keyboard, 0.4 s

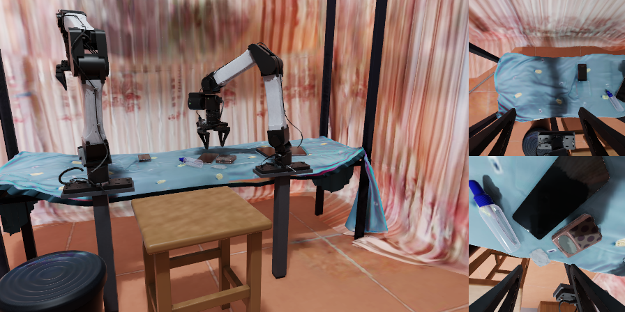R -81 287 1314, 3 100 -2, 81 -1 59, 73. L -562 51 1233, -17 87 45, 94 2 33, 95. Camera 367, 0 25 97, 100 0 0

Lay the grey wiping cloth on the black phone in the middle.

R> d8 r1 s19 q11 x3
